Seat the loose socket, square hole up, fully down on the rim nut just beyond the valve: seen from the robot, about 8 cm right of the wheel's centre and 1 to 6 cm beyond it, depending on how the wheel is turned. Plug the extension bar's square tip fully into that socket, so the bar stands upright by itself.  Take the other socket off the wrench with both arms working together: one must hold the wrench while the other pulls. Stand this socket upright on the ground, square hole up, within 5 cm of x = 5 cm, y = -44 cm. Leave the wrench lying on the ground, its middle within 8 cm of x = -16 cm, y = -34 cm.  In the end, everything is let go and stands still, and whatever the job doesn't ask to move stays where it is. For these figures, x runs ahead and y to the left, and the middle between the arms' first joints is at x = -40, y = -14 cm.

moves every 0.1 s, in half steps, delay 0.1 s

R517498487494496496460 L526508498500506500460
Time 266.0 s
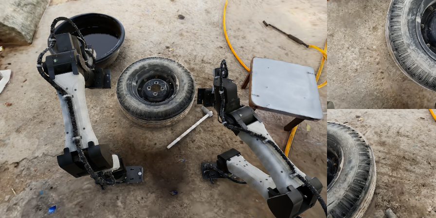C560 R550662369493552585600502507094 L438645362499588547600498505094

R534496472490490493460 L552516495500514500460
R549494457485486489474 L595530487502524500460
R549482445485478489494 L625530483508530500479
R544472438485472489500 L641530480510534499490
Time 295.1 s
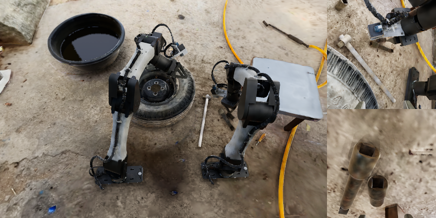C560 R586710370519597483567500574034 L525671390583551479529427438036

R502498464482498497500
R500496470486500499500
R499498476488500499500
R499498484492500502500
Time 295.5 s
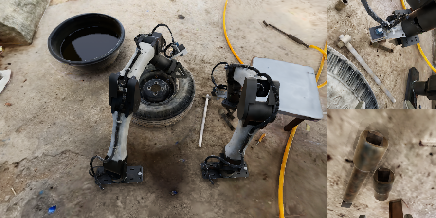C560 R587710367520595478567503575034 L525671390583551479529427438036

R498500492
hold
hold
hold
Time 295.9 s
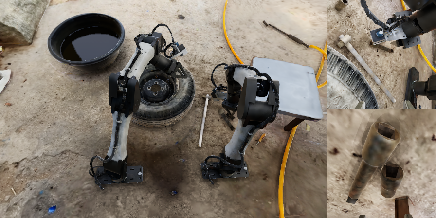C560 R587710365520595475566506575034 L525671390583551479529427438036

hold
R506512500502500500494
R510522499502502498494
R512532499
R514534509
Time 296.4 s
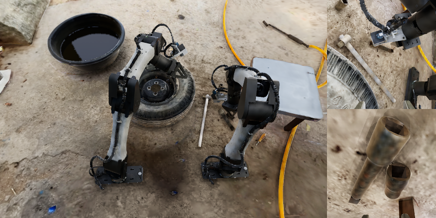C560 R587711363520594472567508574029 L525671390583551479529427438036

R513532517508500498500
R513530521510500497500
R511526521510500497500
R509524519510500497500
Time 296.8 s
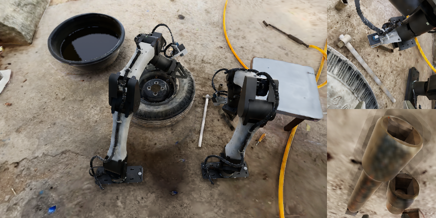C560 R588716362519594471567509574029 L525671390583551479529427438036

R507524518510500499500
R505526516508500498500
R503522514506500500500
R501518510
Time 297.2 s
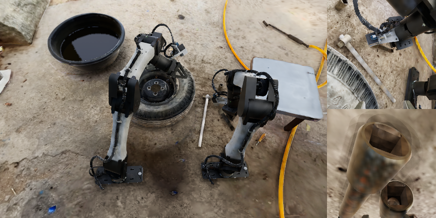C560 R589718362521594473567507574029 L525671390583551479529427438036

R501510514508500500500
R501506516510500501500
R501504516510500501500
R501502518508500500500
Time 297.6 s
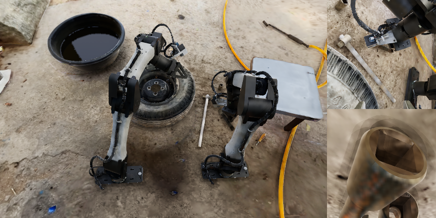C560 R589719362521594472567508574029 L525671390583551479529427438036

R501502516508500500500
R499500512506502500500
R500500508
R500498504
